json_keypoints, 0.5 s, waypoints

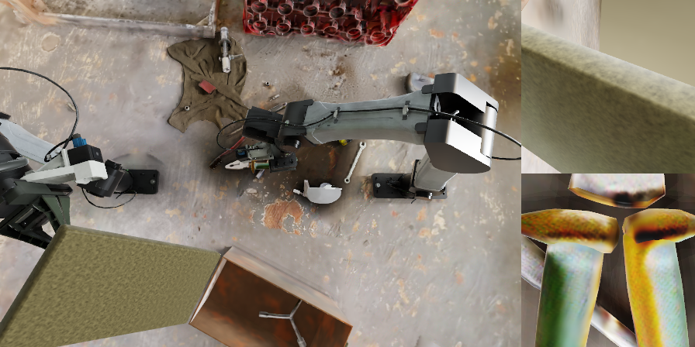R 74 -31 24, -7 13 -99, 98 18 -5, 61. L -130 265 376, -72 -69 -6, -4 -4 100, 0. Camera -82 -3 715, 16 2 -99, 2 -100 -2
{"right": {"points": [82.3, -46.2, 142.5, 33.8, -38.2, 25.7, 113.7, -23.5, 21.9]}, "left": {"points": [-43.6, 347.4, 382.9, -130.7, 264.3, 386.1, -129.9, 265.1, 366.2]}}

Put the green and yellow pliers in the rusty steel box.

{"right": {"points": [3.9, -65.8, 260.6, -20.6, -34.2, 145.7, 19.5, -32.0, 144.8]}, "left": {"points": [-43.4, 347.2, 382.7, -130.7, 264.4, 385.8, -129.9, 265.2, 365.9]}}
